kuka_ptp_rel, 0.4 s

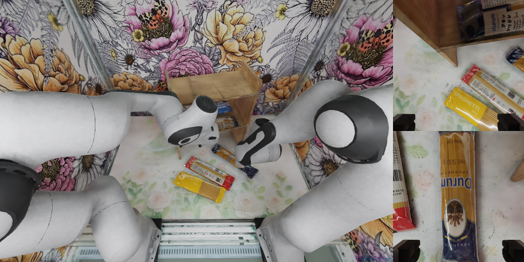R joints 31 1 -15 -166 8 168 6, 338 -214 103, 2 3 -100, 74 -68 0, 78. L joints -54 -27 10 -155 24 125 -21, 293 80 288, 17 20 -97, 13 -98 -18, 76. Camera -131 58 881, 65 -1 -76, -1 -100 0

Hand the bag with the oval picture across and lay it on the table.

R: PTP_REL {A1 0.52, A2 -0.17, A3 -0.48, A4 -0.08, A5 -0.24, A6 -0.05, A7 0.21}
R: GRIP(77.7)
L: PTP_REL {A1 0.95, A2 -1.27, A3 0.86, A4 0.24, A5 -11.51, A6 0.95, A7 -15.64}
L: GRIP(77.6)
